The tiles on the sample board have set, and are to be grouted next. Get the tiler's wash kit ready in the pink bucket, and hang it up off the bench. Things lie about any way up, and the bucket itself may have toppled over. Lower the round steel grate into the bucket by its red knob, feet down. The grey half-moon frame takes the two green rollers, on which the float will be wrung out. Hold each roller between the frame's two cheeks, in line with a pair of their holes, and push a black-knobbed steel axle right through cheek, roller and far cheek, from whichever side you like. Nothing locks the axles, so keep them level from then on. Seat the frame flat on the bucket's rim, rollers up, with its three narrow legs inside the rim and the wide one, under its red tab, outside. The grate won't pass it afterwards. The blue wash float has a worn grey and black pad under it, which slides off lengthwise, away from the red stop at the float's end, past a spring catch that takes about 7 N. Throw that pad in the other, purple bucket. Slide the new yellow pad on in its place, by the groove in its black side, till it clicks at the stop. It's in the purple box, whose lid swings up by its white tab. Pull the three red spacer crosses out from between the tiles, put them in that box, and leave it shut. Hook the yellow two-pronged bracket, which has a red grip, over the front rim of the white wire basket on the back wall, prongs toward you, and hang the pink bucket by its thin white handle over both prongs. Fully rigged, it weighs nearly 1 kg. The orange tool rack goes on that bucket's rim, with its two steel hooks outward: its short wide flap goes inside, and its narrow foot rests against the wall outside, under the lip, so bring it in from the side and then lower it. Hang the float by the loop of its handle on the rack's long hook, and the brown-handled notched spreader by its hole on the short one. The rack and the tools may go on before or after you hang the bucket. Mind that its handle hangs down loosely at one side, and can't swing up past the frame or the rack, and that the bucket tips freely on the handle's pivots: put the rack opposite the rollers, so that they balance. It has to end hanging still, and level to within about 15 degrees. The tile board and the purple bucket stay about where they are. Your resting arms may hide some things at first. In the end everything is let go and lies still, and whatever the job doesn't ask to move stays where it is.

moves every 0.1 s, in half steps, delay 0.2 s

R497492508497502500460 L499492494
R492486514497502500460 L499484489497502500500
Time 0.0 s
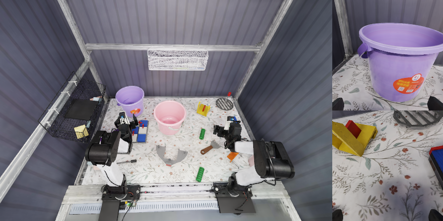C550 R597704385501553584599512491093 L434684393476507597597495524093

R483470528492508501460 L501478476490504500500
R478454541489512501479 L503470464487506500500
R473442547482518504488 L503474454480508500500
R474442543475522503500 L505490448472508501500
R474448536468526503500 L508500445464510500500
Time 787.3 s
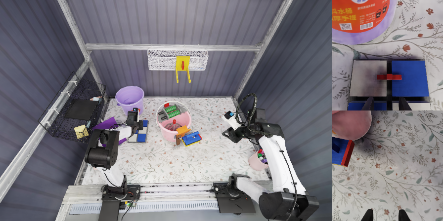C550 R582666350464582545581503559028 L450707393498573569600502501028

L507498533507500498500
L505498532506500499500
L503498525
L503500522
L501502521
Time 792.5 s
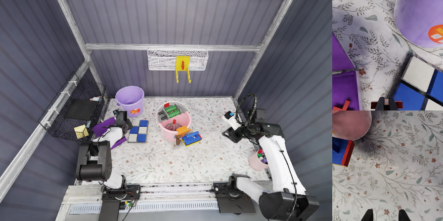C550 R582666350464582545581503559028 L429698382477575562585485550006

L434508435491458508495
L430506430490454510495
L424506422490448513495
L419502419489444514495
L424498422489446517495
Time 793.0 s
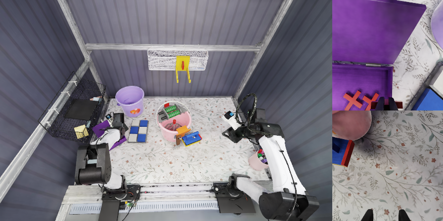C550 R582666350464582545581503559028 L418699374461576552571489569006

L430494424489446517495
L439494435492452517495
L447494441493458515495
L458504457496468515495
L466514466496476512495
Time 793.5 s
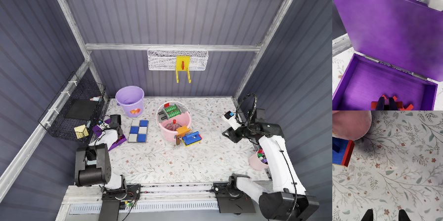C550 R582666350464582545581503559028 L407700365443574536549495587006

L477530471494484511495
L484538475494488508495
L486530479495490506495
L488522483495492506495
L488518486497494508495
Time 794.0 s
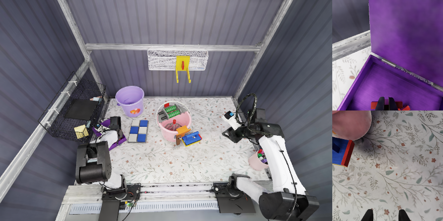C550 R582666350464582545581503559028 L404703361438572530540497592006

L488522483495494506495
L489524481493494505495
L489522481493494505495
L489518481493494505495
L492516478492496507495
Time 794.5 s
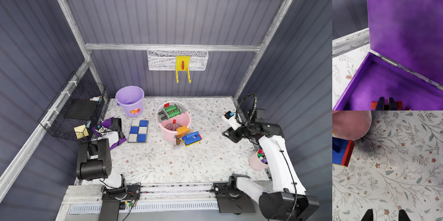C550 R582666350464582545581503559028 L403707362437572530539496592006

L490516477491496505495
L490512477491496505495
L490510477491496505495
L492508478492496507495
L490508477491496505495
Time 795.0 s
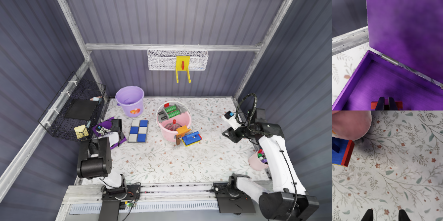C550 R582666350464582545581503559028 L403708362437572530539496592006

L490508477491496505495
L492508478491496505495
L490506480491496505495
L490506480491496505495
L490506480491496505495
L490506480491496505495
L490506480491496505495
L490506480491496505495
L494506482492496504495
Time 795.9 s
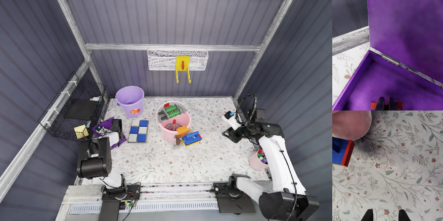C550 R582666350464582545581503559028 L403708362437572530539496592006

L497506485493498502495
L500506487
L500506490
L500506490
L500506490
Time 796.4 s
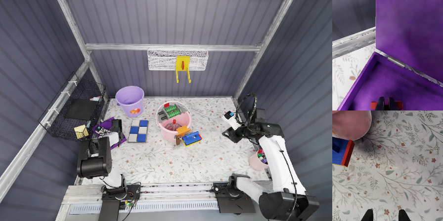C550 R582666350464582545581503559028 L402709360435571527538499593006

L500506490
L500506490
L500506490
L500504490
L501504493
L499502494
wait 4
L500500497500500500514
L501500498500500500514
L500500500500500500511
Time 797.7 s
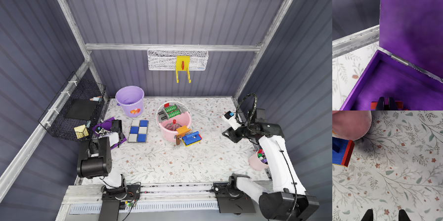C550 R582666350464582545581503559028 L402709359435571526537500593007

hold
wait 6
L500488503503500500500
L499476507
L499460507
L500444510507500501500
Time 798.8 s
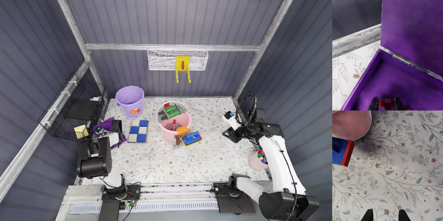C550 R582666350464582545581503559028 L402710359435572525537501593018

L506430512509502502500
L514430508506502499500
L538448507500504500481
L560466504496504499481
L584488503491506498495
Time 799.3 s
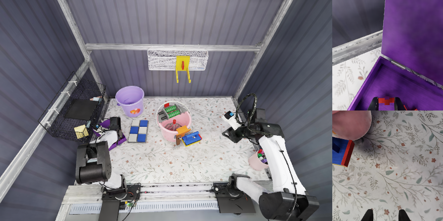C550 R582666350464582545581503559028 L402702359435571526537500593012

L588498501491504498500
L584504500491502498500
L582504503487504500500
L582498509486504502500
L579494513486506502500
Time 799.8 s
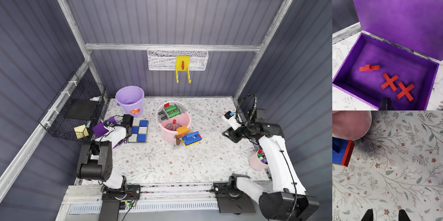C550 R582666350464582545581503559028 L419700361437573526544506589000

L574484520480510502500
L567478525475512503500
L550476521478512503500
L529468528470516502500
L510462533462520503500
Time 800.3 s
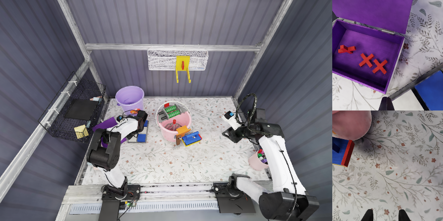C550 R582666350464582545581503559028 L434698369439575525551514585000

L489450550456528501500
L469448552450532502500
L449456539448532502500
L445464531449534501500
L455478518453532499500
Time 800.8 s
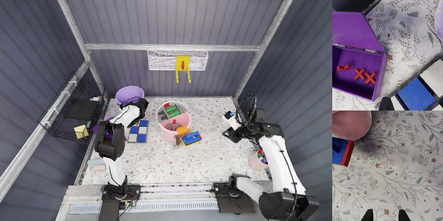C550 R582666350464582545581503559028 L431687383439577519561530574000

L454482517454532497500
L448482521456532498500
L456488517461528498500
L457492512464528497500
L464496507465526496500
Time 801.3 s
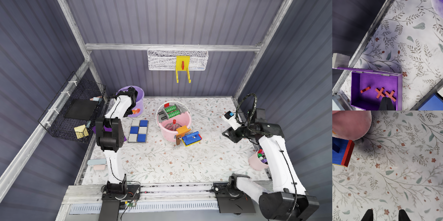C550 R582666350464582545581503559028 L418681390439579510569546555000

L467498510469524494500
L477500507477520494500
L483504502479518494500
L490506503482516494500
L489504507485512493500
